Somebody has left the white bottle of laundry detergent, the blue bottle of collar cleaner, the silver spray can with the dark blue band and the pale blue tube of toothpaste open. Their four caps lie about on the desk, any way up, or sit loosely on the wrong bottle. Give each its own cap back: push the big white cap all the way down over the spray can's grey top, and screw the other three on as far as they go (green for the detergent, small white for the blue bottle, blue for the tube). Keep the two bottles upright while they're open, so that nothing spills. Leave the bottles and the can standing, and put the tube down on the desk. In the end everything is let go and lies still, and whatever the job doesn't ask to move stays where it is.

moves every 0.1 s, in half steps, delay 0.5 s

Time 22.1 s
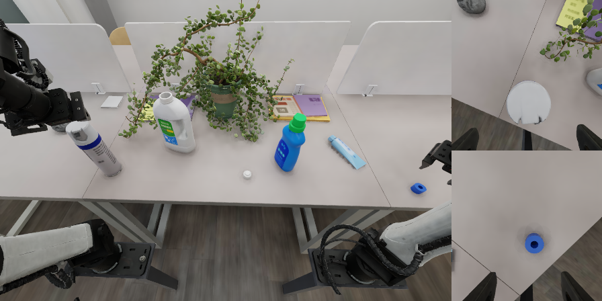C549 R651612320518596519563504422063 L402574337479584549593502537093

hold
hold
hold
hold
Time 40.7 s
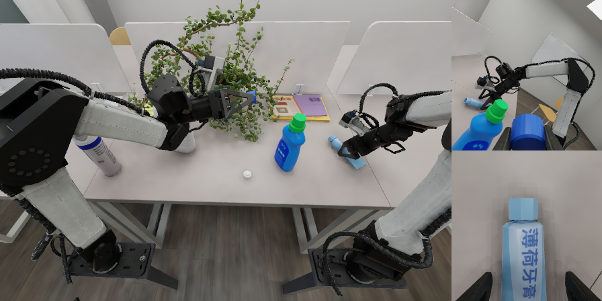C549 R612631360480591535588501548071 L520562346598481507495442418030

R490496512
R490496512
R493496512
R494496511
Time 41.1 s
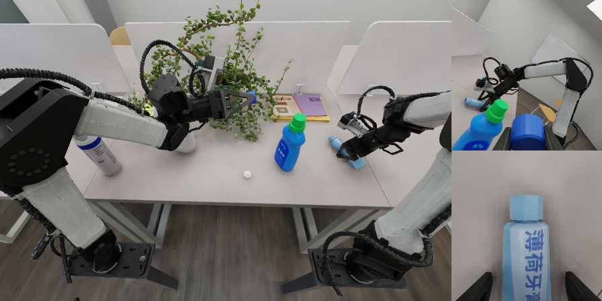C549 R612632359479592534587503548071 L520562346598481507495442418030

R498496510
R500496508
R501496507
R500498506
hold
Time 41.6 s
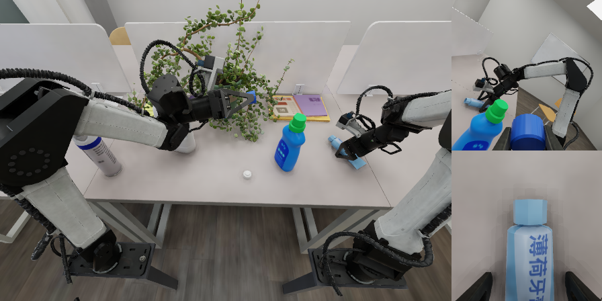C549 R611633360478592533587503549071 L520562346598481507495442418030

hold
hold
hold
R499500501501500501460 L500500500500500500490
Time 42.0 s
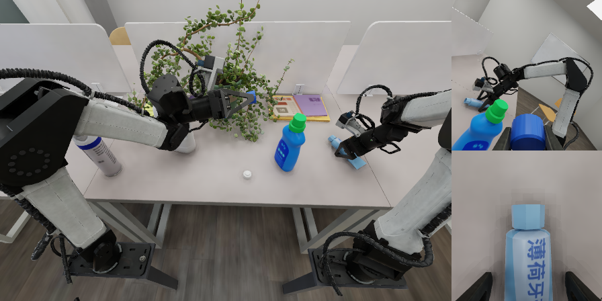C549 R611632361479591534588503548071 L520562346598481507495442418030

R500500500500500500460
R500500500500500500460
R499500499500500500460
R499500499500500500460
